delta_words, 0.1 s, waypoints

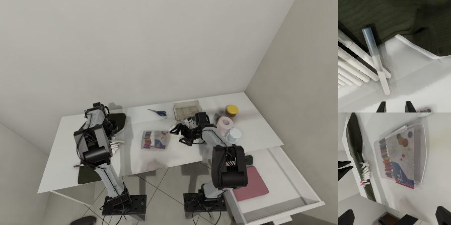R 56 753 443, -74 63 23, 61 78 -16, 93. L -325 798 482, 11 98 13, 27 -16 95, 23. Camera 883, 1 77 64, 100 -2 0

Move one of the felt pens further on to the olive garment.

R right 12 up 7 near 10 tipnear 3 cw 1 tipright 3 open 1 L left 13 down 3 near 4 tipnear 5 ccw 5 tipleft 3 open 1
